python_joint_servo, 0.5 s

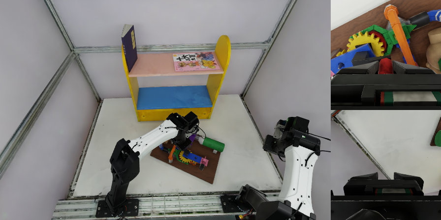R joints -32 60 68 -73 1 -4, 188 -425 219, 35 -23 -91, 49 87 -3, 31. L joints -51 114 105 -73 1 0, 254 -18 144, 10 -11 -99, 78 62 1, 20. Camera -118 62 877, 65 -1 -76, -3 -100 -2
right.servo_j([-0.553, 1.055, 1.190, -1.273, 0.010, -0.064])
right.gripper.move(0.031)
left.servo_j([-0.893, 1.989, 1.830, -1.269, 0.012, 0.003])
left.gripper.move(0.020)

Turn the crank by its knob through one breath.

left.servo_j([-0.892, 1.993, 1.837, -1.251, 0.013, 0.013])
left.gripper.move(0.013)
